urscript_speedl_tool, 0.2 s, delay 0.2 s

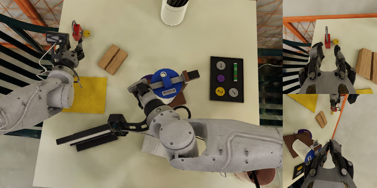R -17 703 194, -43 57 70, -29 -82 49, 0. L -250 858 404, 9 36 93, 100 0 -9, 34. Camera 915, 0 97 23, 100 0 0

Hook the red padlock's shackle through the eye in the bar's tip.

speedl(in_tool([-0.001, 0.001, 0.000, 0.00, 0.00, 0.00]), a=5) # right
rq_move(255) # right
speedl(in_tool([0.001, 0.000, 0.003, 0.00, 0.00, 0.00]), a=5) # left
rq_move(185) # left
